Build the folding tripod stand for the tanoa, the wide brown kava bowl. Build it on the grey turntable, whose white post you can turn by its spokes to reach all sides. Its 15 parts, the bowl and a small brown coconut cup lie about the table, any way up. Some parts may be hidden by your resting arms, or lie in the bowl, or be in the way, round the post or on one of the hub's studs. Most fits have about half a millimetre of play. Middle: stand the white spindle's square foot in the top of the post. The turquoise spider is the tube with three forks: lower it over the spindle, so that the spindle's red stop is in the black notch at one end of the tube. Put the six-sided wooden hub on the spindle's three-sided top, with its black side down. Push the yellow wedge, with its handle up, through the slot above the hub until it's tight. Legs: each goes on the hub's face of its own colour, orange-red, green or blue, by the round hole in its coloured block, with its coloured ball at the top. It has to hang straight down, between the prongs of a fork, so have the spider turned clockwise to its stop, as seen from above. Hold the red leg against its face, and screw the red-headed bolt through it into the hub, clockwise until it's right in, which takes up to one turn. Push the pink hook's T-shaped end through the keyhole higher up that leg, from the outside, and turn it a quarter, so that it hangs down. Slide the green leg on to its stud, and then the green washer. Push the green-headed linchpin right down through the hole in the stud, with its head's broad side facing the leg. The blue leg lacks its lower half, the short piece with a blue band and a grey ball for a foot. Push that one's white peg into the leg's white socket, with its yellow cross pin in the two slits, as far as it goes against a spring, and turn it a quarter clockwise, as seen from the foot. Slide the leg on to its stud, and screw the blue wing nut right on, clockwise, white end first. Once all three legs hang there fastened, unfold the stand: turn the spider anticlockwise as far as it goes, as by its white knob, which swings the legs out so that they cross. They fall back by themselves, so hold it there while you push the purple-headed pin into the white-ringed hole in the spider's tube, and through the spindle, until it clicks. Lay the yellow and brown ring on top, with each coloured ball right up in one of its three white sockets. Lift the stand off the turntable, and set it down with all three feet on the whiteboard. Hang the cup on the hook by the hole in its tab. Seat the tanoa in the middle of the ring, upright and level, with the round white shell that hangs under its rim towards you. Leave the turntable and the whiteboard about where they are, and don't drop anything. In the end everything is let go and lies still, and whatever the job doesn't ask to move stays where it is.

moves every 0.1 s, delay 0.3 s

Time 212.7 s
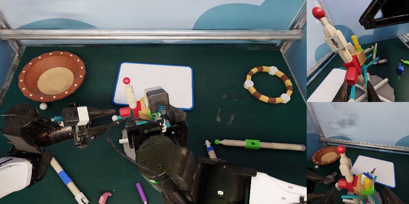C557 R499604314473524593596500528069 L478623318596500527526529408033

R522483507496484490500
R522484501497482491500
R522490498497480491500
R523492498498482491500
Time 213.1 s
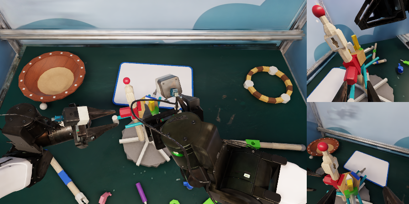C557 R509603319469533589593490536069 L478623318596500527526528407033

R528494496500484493500
R528499492501483494500
R528504491501484494500
R527509489501486494500
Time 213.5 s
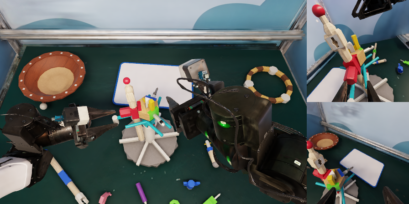C557 R519599322461537584587484547069 L478623318596501527526527407033

R519511486501486495500
R514514486501487496500
R511512488501489497500
R505508491501491498500
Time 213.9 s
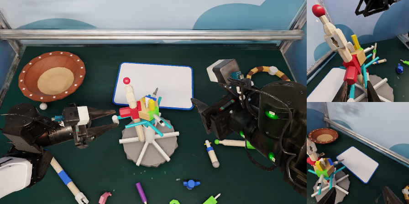C557 R532599320455538581581479555069 L478623318596501527526527407033

R502506493501493499500
R502506494501495500500
R503507495501496500500
R504505496501497500500
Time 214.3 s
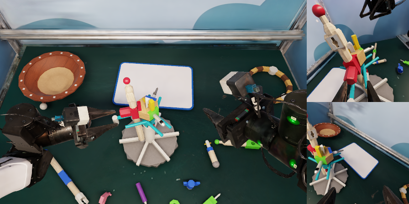C557 R537602318451539578577476560069 L478623318596501527526527407033

R503503497502497501500
R503503497502497501500
R503503497
hold
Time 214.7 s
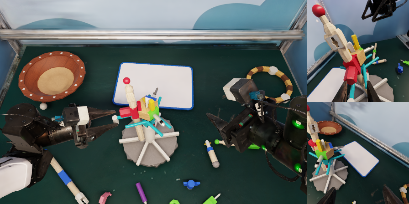C557 R539605316450540577575475561069 L478623318596501527526527407033

R498497499
R496497500
R497497500
R497497500
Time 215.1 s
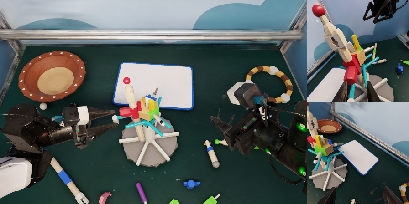C557 R541606316450539577575475562069 L478623318596501527526527407033

R497498500
R498497501
R498497501
R499496501
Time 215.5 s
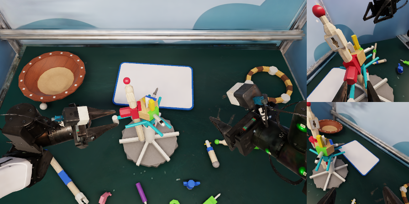C557 R541607315449540576574475562069 L478623318596500527526528407033

R499497501
hold
hold
hold
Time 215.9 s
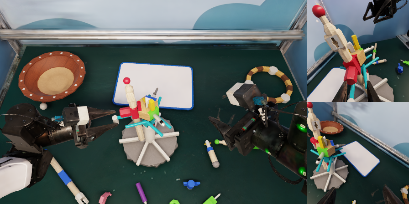C557 R540606315448538576574475563069 L478623318596500527526528407033

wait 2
L500499500494503498500
L500497500489506495500
L500498503485507494500
L500500507483508493500
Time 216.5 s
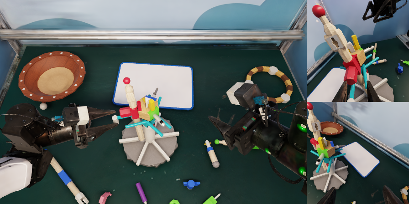C557 R540606316448538576574475563069 L478623318596500527525527407033

L500501508483507494500
L500501508484507494500
L499499506488506495500
L499500506489505496500
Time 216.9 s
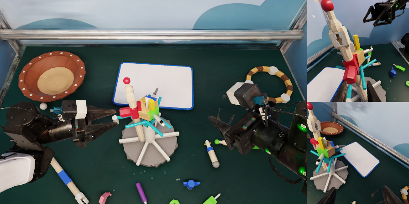C557 R540606316448538576574475563069 L478624319598499521521512403033

L499501506490504496500
L500502506491503497500
L499502505494502498500
L499500504497501499500
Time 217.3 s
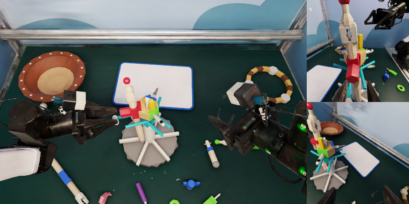C557 R540606316448538576574475563069 L478625321599497516516497401033

L499500504
L500501504
L500502504
L499502504
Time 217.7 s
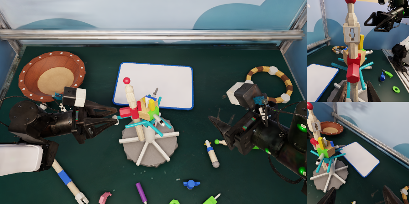C557 R540606316448538576574475563069 L478625321599495515514491401033

L499502503
L499502502
hold
hold
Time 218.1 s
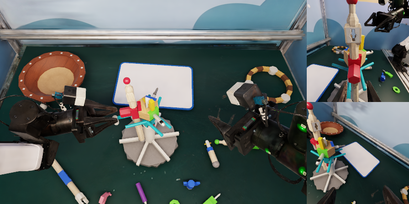C557 R540606316448538576574475563069 L478625322599495514514491401033

hold
hold
L504500502
L509501504500499500500
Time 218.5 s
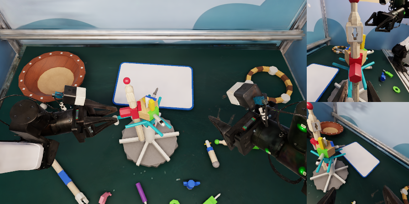C557 R540606316448538576574475563069 L478625322599495514514491401033

L512500504
L513501503
L509502503
L508501503
L509500504
L509500503501499500500
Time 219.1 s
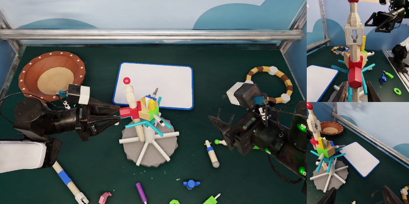C557 R540606316448538576574475563069 L481625322599495514513491401033

L509499502
L509500502
L508501502
L506501502
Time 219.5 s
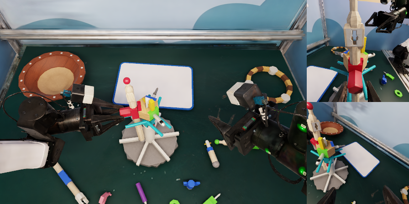C557 R540606316448538576574475563069 L483625323599495514513491401033

L504501503
L503501503
L503501502
L503502501
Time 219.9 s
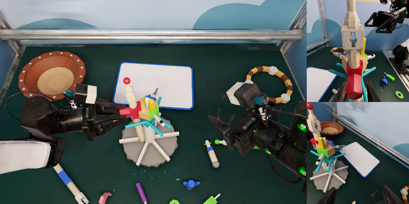C557 R540606316448538576574475563069 L484624323599495513513492401033

L502502501
hold
hold
hold
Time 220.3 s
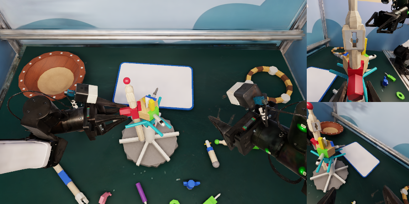C557 R540606316448538576574475563069 L485624323599495514514491401033

hold
hold
L500500499500501500468
L500500499500501500468
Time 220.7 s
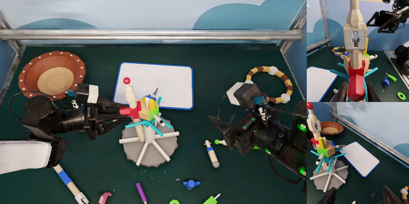C557 R540606316448538576574475563069 L485625324599495515515492401033

L500500499500501500480
L500500499500501500480
L500500499500501500480
hold
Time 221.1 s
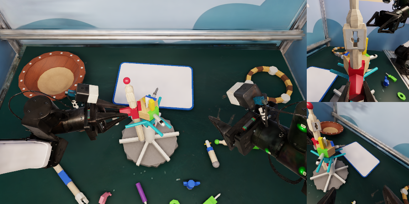C557 R540606316448538576574475563069 L485625323599495515515492401021

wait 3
L500500500511499502506
L500500500523499504500
L500500500533498505500
L500500500539498506500
L500500500530498504500
